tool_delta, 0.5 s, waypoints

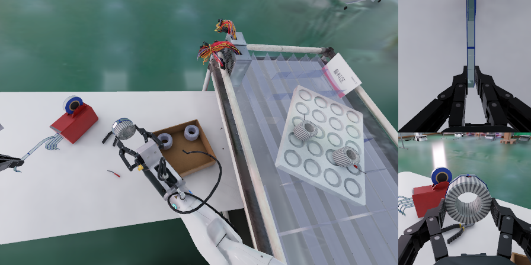R -153 524 264, -67 11 73, 74 -1 67, 62. L -495 623 181, 12 97 23, 89 0 -46, 10. Camera 717, 14 87 47, 99 -15 0

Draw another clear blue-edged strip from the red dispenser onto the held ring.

R499499500500500501484 L547522409500501501494
